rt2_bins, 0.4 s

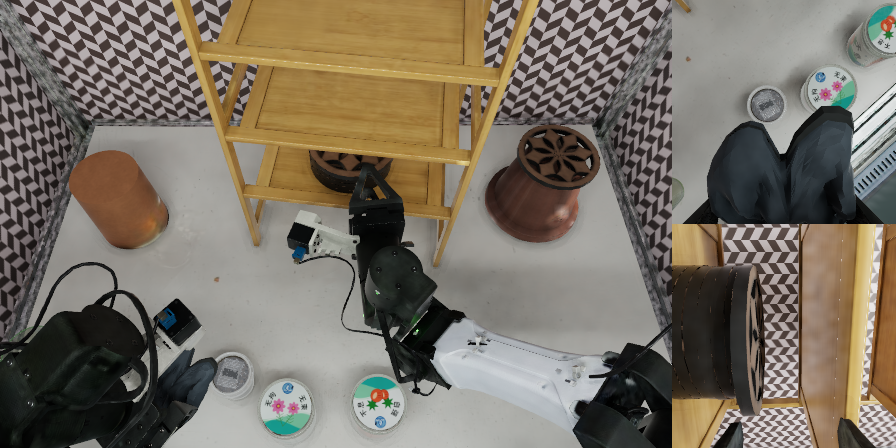R 392 -44 272, 100 9 4, -4 0 100, 55. L 119 190 265, 31 -28 -91, -67 -74 0, 74. Camera 2 -8 830, 51 1 -86, 1 -100 -1

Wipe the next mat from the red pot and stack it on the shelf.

0 133 131 126 128 128 129 108 128 128 128 128 128 128 168
